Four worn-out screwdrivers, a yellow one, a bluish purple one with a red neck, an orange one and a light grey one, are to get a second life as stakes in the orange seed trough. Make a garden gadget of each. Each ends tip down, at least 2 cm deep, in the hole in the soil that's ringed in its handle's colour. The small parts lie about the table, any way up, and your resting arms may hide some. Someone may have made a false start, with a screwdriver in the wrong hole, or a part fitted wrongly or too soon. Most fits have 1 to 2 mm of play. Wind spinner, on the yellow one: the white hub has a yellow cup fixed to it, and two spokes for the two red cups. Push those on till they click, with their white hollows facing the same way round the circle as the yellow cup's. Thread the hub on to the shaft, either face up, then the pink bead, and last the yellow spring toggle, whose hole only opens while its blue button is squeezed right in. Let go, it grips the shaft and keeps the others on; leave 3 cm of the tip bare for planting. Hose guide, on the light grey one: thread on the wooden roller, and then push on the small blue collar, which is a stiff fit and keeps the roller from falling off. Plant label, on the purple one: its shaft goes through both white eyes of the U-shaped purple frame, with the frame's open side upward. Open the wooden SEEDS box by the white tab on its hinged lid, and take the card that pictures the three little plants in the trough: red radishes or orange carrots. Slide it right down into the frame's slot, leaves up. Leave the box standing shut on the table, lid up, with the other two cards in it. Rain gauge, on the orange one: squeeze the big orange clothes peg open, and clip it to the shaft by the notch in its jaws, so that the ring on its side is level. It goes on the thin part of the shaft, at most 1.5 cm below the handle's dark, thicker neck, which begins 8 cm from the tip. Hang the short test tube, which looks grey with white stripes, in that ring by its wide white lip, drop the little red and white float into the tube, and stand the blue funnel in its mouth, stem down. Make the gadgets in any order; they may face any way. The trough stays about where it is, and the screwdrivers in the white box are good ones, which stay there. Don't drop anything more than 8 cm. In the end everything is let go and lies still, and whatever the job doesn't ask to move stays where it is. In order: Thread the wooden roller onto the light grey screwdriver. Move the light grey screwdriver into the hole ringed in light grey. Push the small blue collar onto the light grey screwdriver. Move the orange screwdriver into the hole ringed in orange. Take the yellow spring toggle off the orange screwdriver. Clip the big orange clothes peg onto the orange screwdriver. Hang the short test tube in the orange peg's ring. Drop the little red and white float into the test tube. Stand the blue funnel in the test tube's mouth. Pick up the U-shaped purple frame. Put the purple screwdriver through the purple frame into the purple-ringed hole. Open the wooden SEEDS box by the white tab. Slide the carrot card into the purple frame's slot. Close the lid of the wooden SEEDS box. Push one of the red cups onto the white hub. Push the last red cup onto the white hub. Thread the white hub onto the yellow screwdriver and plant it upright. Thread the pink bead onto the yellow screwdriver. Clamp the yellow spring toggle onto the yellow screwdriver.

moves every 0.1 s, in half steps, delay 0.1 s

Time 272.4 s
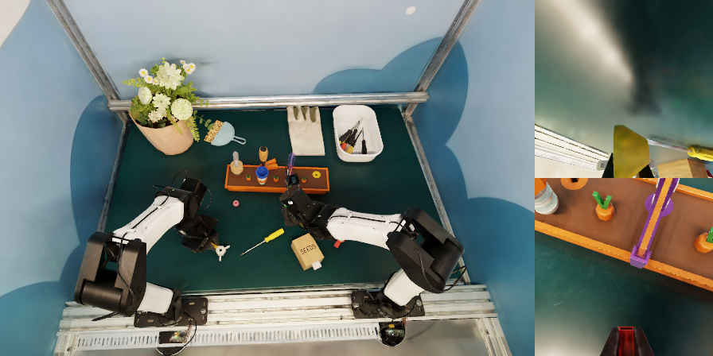C561 R524725350482577562596499529014 L464725315536591480549500587012

hold
hold
hold
hold
hold
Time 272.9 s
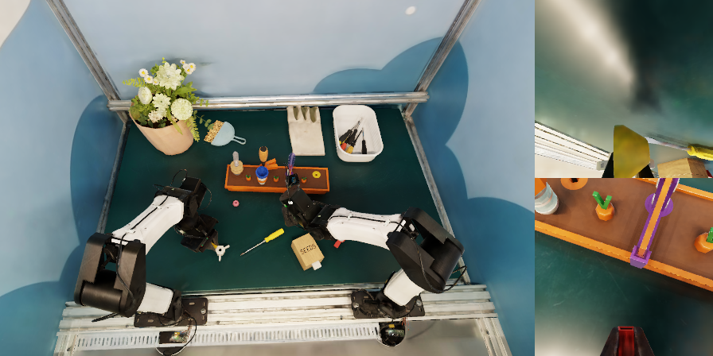C561 R524725350482577562596499529014 L463724315535592480549501587012

R488478492501482496490 L517482496478474494490
R477458484504464490490 L535464491454446488490
R457424469511438485490 L546444485430428488490
R437388462518416486490 L548438474410422486490
R411370449533392490490 L538442467409428490490
R395372440546376491490 L529446465416436491490
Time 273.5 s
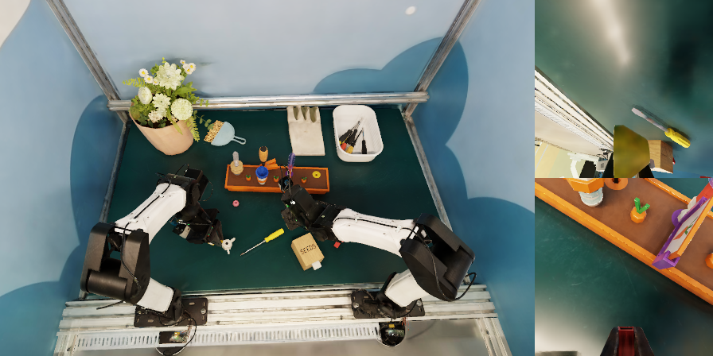C561 R520717346472576559584489553014 L469716316546583469522523595012

R392406429560370490490 L521458465433452493490
R389432426570366491490 L517468469446464494490
R390464427579374496490 L510480477462476495490
R391476433587380503490 L506488484471484496490
R394498444586396513490 L505492488480488495490
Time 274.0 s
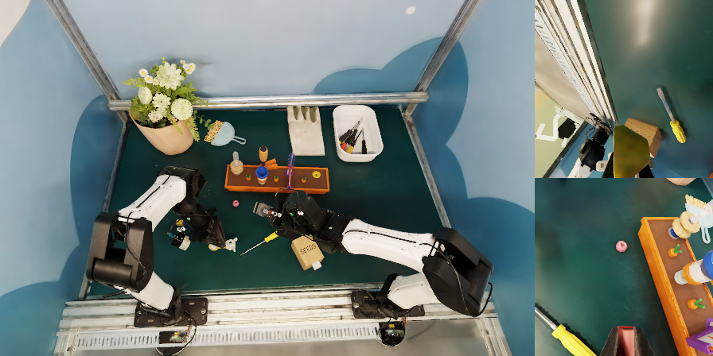C561 R502708333435561546519455587014 L472710312555572458501550587012

R399516451582410517490 L504496493484490497490
R416526464568434521490 L504498493486492495490
R429520477555452526490 L504498493486492495490
R437482480541470529490 L503498494487494496490
R441454476531480528490 L503498494491496498490
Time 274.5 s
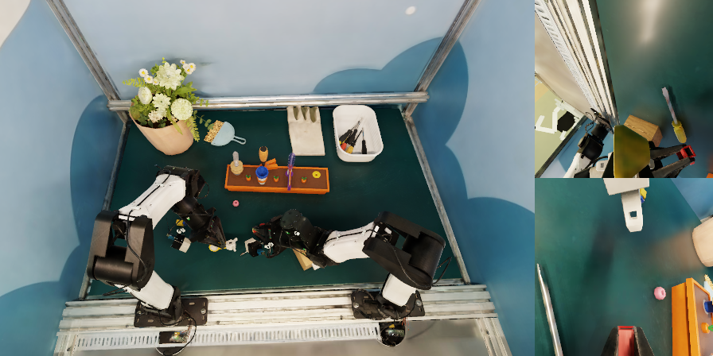C561 R493724327421550535488431572014 L472710312557570457499553585012

R443430465520484526490 L501498496
R450432460514488521490
R460444467508492515490
R463442472506494514490
R470442486505496513490
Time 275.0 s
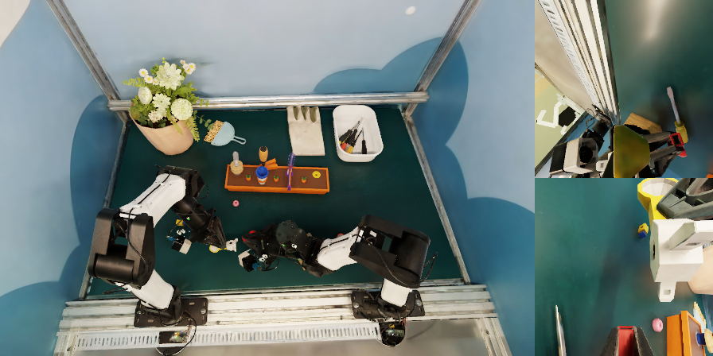C561 R486721319415542530486425564014 L472710311559568456498556583012

R477446495504498514490
R482454502502500513490
R484462499502498510490
R484462499501498511490
R484462499501498511490
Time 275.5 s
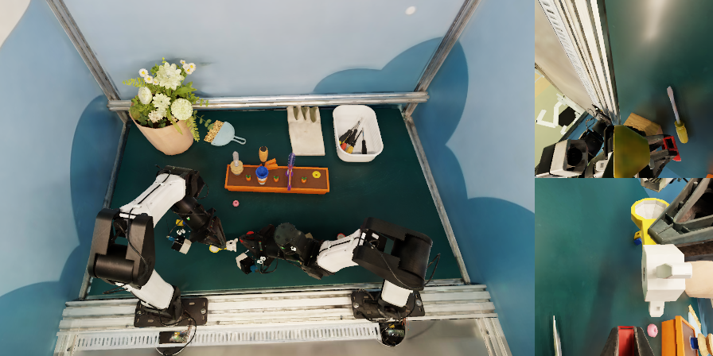C561 R484719318414540531487423563014 L472710311559568456498556583012

R484464499502498510490
R487472499500498508490
R494486497
hold
R500502497
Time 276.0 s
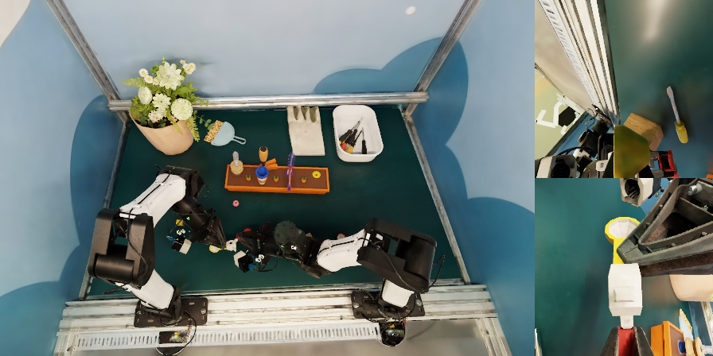C561 R482714319412536532490422562014 L472710311559568456498556583012

hold
hold
hold
hold
hold
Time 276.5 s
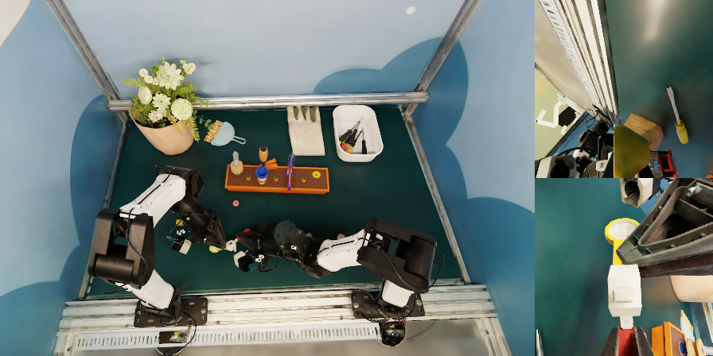C561 R482714318412536531490422562014 L472710311559568456498556583012

hold
hold
R522482493514496496490
R543464485528490496490
R581430473551480498490 L499496504524522497490
R605412465568472497490 L498492509545544495490
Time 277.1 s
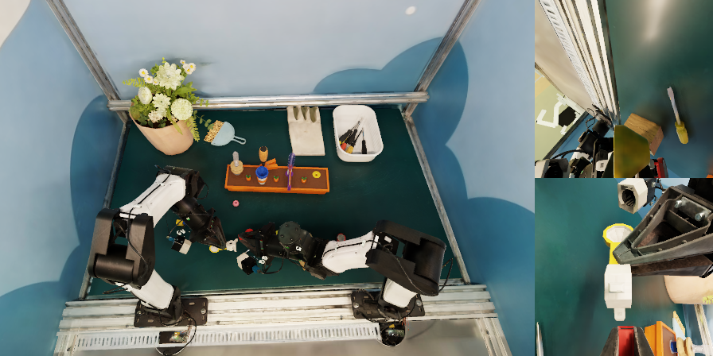C561 R485709316411533531489418556014 L472710311558568456499556583012

R607420495581478500490 L507474522573562491490
R596438528588488507490 L517454535596572487490
R546494553574498502490 L523448543598566484490
R504526558559500500490 L522452544590558484490
R465522539543500504490 L518466540567544488490
